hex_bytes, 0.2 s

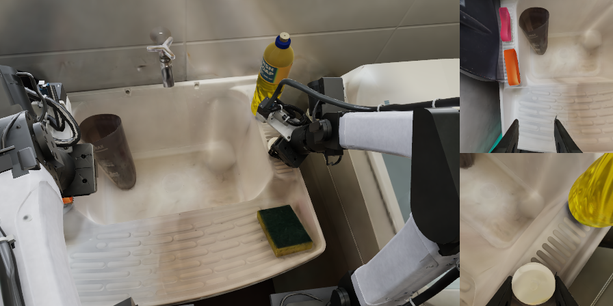R 183 642 409, -30 87 39, 61 -14 78, 41. L -187 473 230, -8 90 42, 99 1 16, 36. Camera 902, 9 86 51, 99 -11 0

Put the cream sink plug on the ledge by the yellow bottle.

8007F8803810808803B708008008008008008009A9
